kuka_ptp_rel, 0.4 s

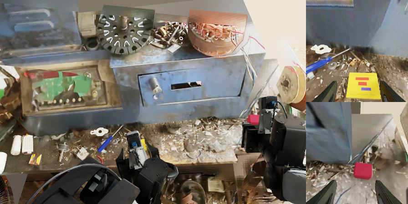R joints -24 70 8 28 -5 -3, 279 -335 56, 80 -25 -55, -30 -95 0, 61. L joints -51 121 33 57 -45 -21, 339 2 15, 93 -3 -36, -4 -100 -2, 69. Camera 3 -2 712, 56 -11 -82, -29 -95 -8

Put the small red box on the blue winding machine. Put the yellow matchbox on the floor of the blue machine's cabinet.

R: PTP_REL {A1 0.19, A2 17.23, A3 2.96, A4 13.47, A5 0.13, A6 0.27}
R: GRIP(55.7)
L: PTP_REL {A1 0.22, A2 0.37, A3 0.20, A4 0.29, A5 0.34, A6 -0.08}
L: GRIP(59.6)
